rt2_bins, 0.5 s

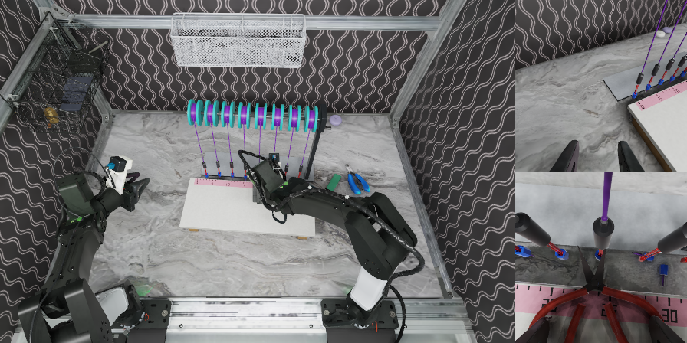R 347 -77 84, 60 0 -80, 1 -100 0, 78. L 322 298 182, 81 -45 -37, -49 -87 0, 32. Camera -138 -21 921, 55 -1 -83, 0 -100 1

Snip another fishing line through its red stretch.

0 135 128 128 128 128 128 36 128 128 128 128 128 128 166
